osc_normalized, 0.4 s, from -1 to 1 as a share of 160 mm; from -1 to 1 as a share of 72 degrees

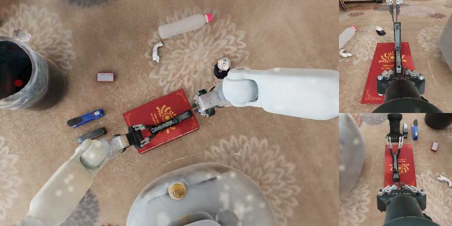R 382 -138 168, -2 36 -93, 100 6 1, 10. L 357 25 66, 5 -71 -71, -100 -8 0, 31. Camera 333 -23 1120, 7 -3 -100, -31 -95 1

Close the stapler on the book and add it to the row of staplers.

[-0.044, 0.074, -0.028, 0.061, 0.007, 0.021, 0.80, 0.000, 0.000, 0.000, 0.000, 0.000, 0.000, 1.00]
